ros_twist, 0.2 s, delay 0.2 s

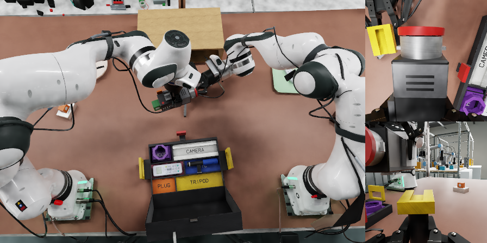R 425 0 110, -46 89 -7, 89 46 1, 27. L 336 55 212, -4 7 -100, -95 -32 2, 66. Camera -57 17 1048, 33 0 -94, -2 -100 0

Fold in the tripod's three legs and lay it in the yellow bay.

right_twist: {linear: {x: 0.000, y: 0.002, z: 0.002}, angular: {x: 0.00, y: 0.00, z: 0.00}}
right_gripper: {position: 0.000}
left_twist: {linear: {x: -0.090, y: -0.049, z: -0.054}, angular: {x: 0.05, y: 0.00, z: -0.14}}
left_gripper: {position: 0.026}
